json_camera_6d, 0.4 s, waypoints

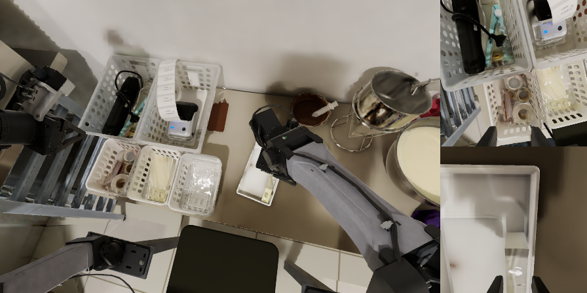R 163 56 627, 20 20 96, 92 31 -25, 26. L -316 -33 475, 26 -2 97, 90 38 -23, 31. Camera 671, -10 -35 -93
{"right": {"position": [0.163, 0.056, 0.627], "rotation": [0.346, -0.931, 0.118, 0.917, 0.309, -0.253], "gripper": 0.026}, "left": {"position": [-0.316, -0.033, 0.475], "rotation": [0.359, -0.926, -0.117, 0.896, 0.377, -0.233], "gripper": 0.031}}

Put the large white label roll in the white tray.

{"right": {"position": [0.201, 0.047, 0.550], "rotation": [0.286, -0.957, 0.052, 0.941, 0.270, -0.203], "gripper": 0.027}, "left": {"position": [-0.310, 0.000, 0.498], "rotation": [0.578, -0.811, -0.089, 0.760, 0.575, -0.301], "gripper": 0.030}}
